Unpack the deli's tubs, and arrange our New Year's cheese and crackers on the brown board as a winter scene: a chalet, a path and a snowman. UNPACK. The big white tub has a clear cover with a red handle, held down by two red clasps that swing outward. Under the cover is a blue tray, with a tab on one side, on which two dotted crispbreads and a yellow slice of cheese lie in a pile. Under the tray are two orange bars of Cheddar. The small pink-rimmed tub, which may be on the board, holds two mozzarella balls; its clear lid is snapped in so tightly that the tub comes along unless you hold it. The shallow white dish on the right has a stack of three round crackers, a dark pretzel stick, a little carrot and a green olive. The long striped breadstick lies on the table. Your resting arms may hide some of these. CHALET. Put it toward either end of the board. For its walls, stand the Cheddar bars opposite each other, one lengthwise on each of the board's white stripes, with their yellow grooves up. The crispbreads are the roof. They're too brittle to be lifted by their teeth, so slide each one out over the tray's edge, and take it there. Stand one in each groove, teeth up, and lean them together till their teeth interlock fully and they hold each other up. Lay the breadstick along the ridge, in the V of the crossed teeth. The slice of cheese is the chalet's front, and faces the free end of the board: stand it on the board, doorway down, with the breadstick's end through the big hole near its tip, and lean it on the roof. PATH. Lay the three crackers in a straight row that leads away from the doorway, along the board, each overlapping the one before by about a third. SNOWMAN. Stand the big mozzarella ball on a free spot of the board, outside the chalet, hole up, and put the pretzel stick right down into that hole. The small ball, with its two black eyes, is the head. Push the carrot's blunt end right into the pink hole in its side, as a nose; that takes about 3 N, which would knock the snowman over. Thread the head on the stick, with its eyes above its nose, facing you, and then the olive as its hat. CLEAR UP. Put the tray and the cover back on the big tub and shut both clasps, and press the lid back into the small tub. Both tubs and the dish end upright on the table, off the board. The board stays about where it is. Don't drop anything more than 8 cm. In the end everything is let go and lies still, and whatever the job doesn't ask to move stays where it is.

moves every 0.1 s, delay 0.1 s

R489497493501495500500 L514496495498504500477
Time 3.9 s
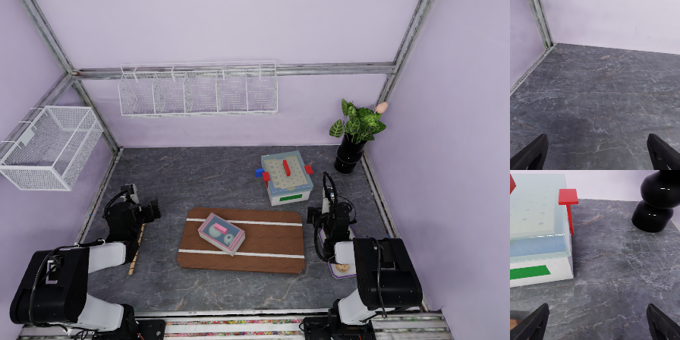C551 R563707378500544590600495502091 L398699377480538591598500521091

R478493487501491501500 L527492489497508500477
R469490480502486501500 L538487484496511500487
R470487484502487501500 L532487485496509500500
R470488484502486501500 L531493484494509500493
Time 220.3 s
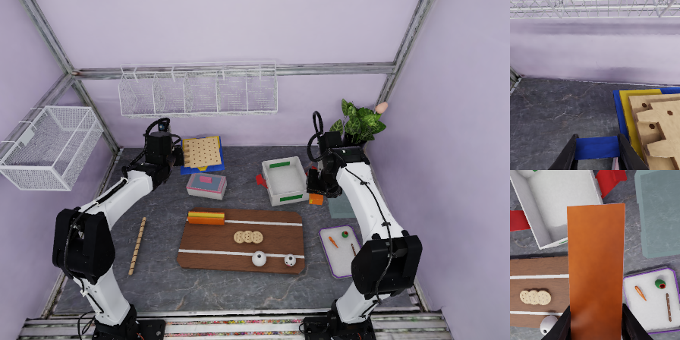C551 R550678367491595528598514486042 L425672414484550585599506515035

R521493484508511501490
R517490493511509500490
R514491497511508500490
R514494496510508500490
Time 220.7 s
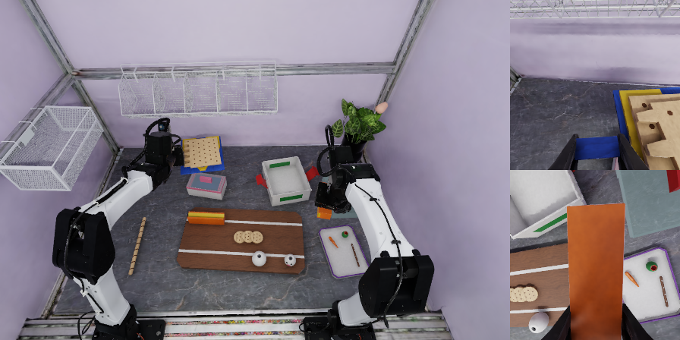C551 R557682358493596527596514477042 L425672414484550585599506515035

R513493497509507500490
R511491500510506500490
R510489503510505500490
R509488504509505500490
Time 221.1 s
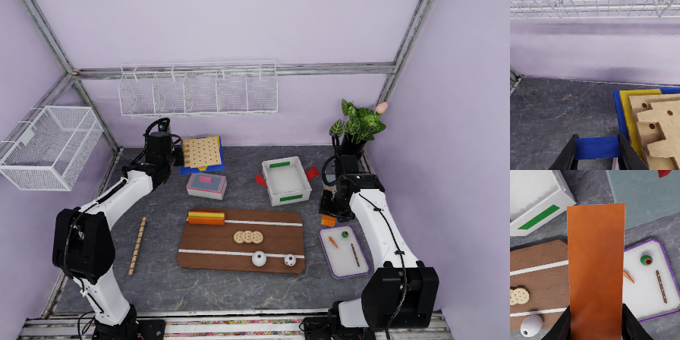C551 R560686354494596528595514473042 L425672414484550585599506515035

R508487504509505500490
R507488503509504500490
R507489502509504500490
R506487503509504500490
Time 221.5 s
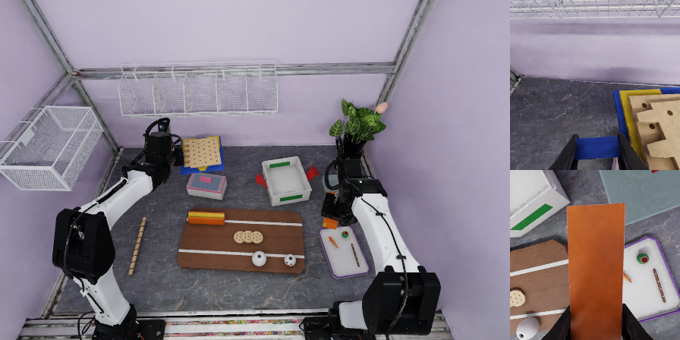C551 R562687353495596528595514471042 L425672414484550585599506515035

R504485506509503499490
R503484508508503499490
R503484509508503500490
R503484508508503500490
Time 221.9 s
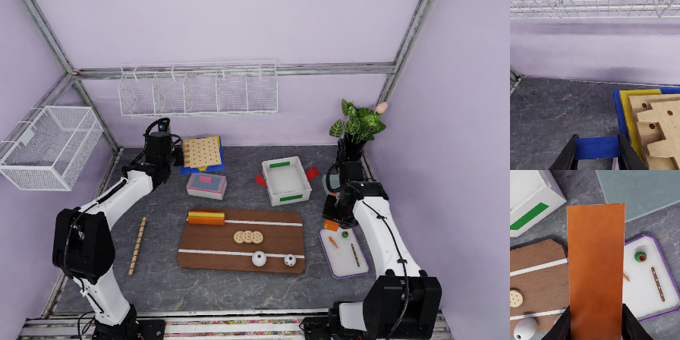C551 R563688352495596529594514470042 L425672414484550585599506515035

R502484508508502500490
R502485508507502500490
R502488507506502500490
R502492506504501499490
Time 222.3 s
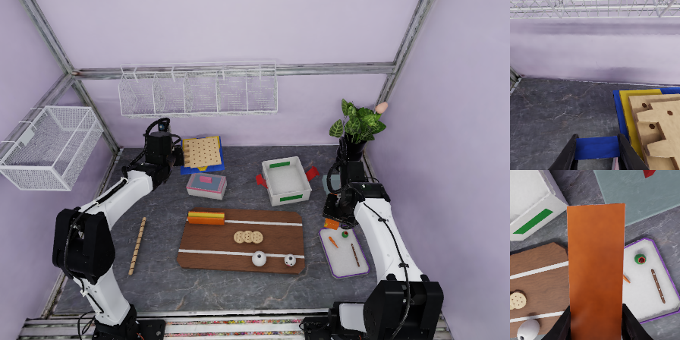C551 R563686353495594533594515469042 L425672414484550585599506515035

R502494505
R501495503
R500496502
hold
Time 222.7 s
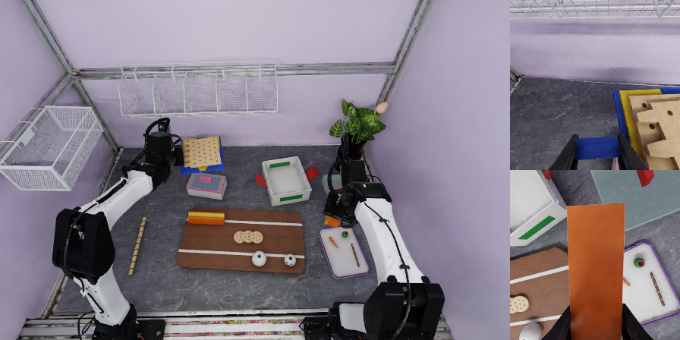C551 R563684354496593535594516469042 L425672414484550585599506515035

hold
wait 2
L515501499
L530502498
L539504498
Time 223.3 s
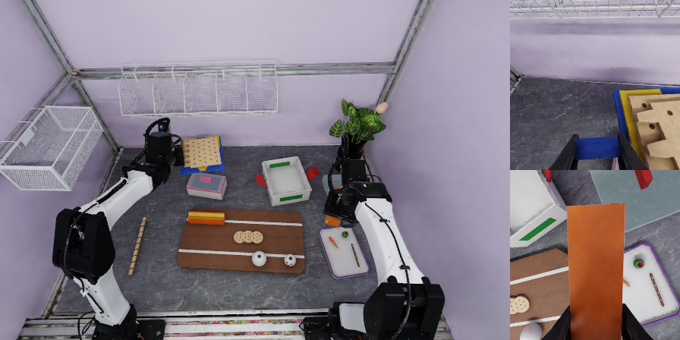C551 R563684354497593536594516469042 L426672414484549585599506515035

L546505499
L543507500
L536507501500496500490
L535507500500496500490
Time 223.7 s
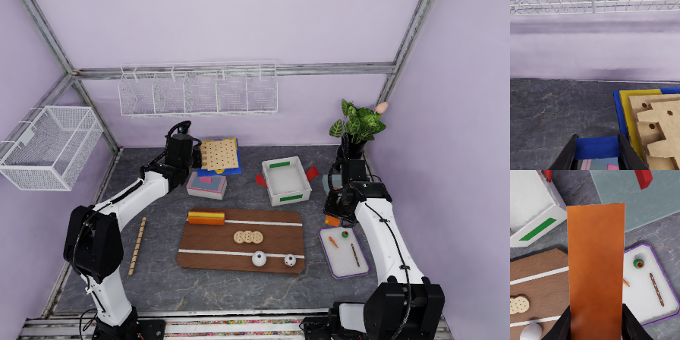C551 R563684354497593536594516469042 L443673412488549586599505511035

L536507500500496500490
L535506500500496500490
L537506499500495500490
L537507499500495500490
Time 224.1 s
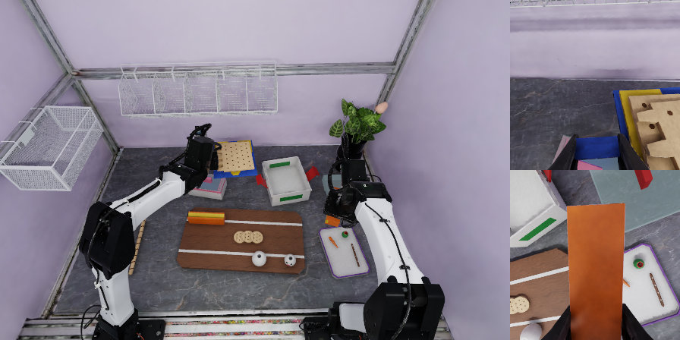C551 R563684354497593536594516469042 L456674412489549587599505510035

L536507499500495501490
L536509498499495501490
L535509498499495501490
L534509498499495501490
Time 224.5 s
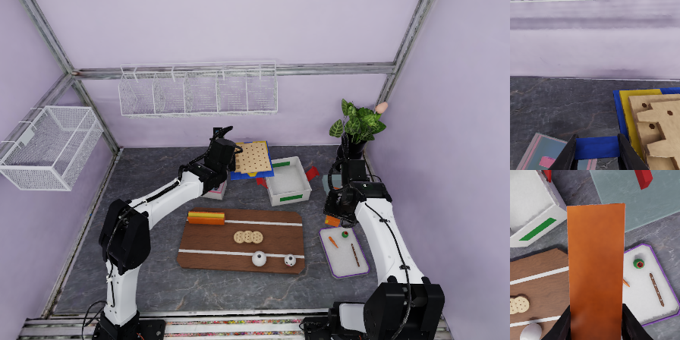C551 R563684354497593536594516469042 L471675412490548587599504510035

L535510498499495502490
L535511497499495502490
L534511497499495502490
L534513496498495503490
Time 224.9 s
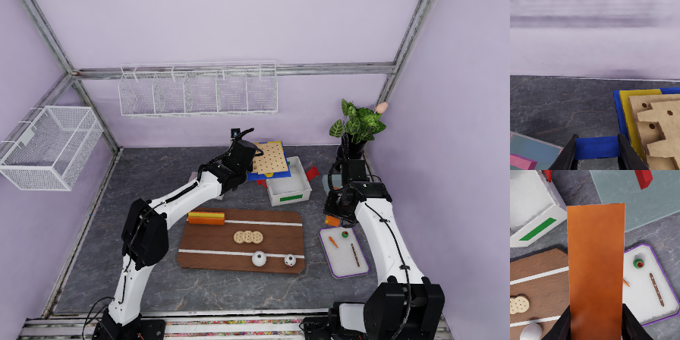C551 R563684354497593536594516469042 L486676411490547588600503510035

L533513496498495503490
L530514496498495503490
L515514495498495504490
L508520497498495505490
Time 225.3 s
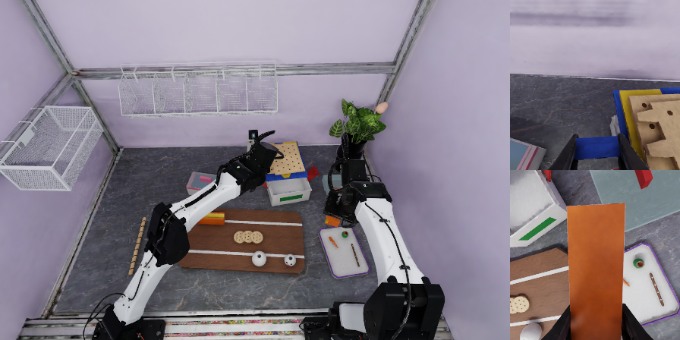C551 R563684354497593536594515469042 L500677411491547588600501509035

L503522499498494505490
L504522503499494504490
L502519502499495504490
L498519501498495504490
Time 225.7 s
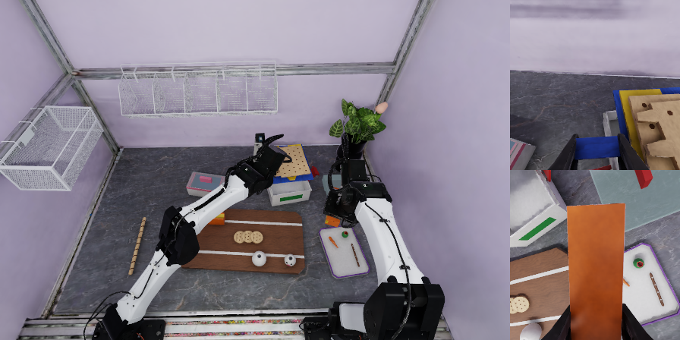C551 R563684354497593536594515469042 L504681411490548587599502511035

L498516500499495504490
L498515500500496503490
L498516500500496503490
L498518500500496503490
